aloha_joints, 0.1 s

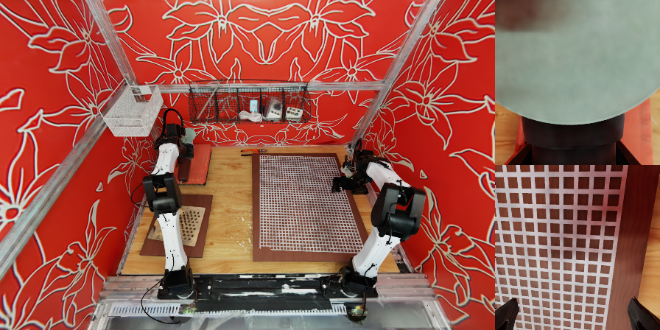R joints -15 108 84 -59 -9 -12, 372 -377 75, 15 12 -98, -4 -99 -12, 92. L joints 9 134 125 -46 3 6, 586 388 119, 57 3 -82, 4 -100 -1, 57. Camera -136 63 872, 65 1 -76, 0 -100 -1
[0.150, 2.344, 2.180, -0.803, 0.046, 0.109, 0.60, -0.255, 1.890, 1.463, -1.028, -0.163, -0.216, 0.96]

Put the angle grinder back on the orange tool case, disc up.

[0.148, 2.385, 2.160, -0.791, 0.094, 0.159, 0.18, -0.256, 1.885, 1.462, -1.022, -0.174, -0.213, 0.96]
